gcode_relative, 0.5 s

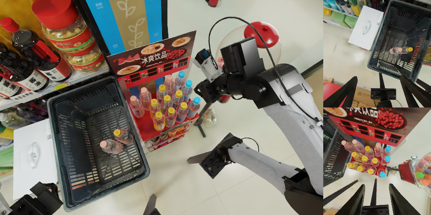R 243 -274 369, 55 -2 -83, -4 -100 0, 51. L 276 280 424, 44 2 -90, 3 -100 0, 92. Camera 140 3 830, 28 -24 -93, -66 -75 0

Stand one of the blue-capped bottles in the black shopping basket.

T1 G91 G1 X-27.5 Y-3.8 Z-53.2 A-0.8 B-10.9 C-6.1 S50.3
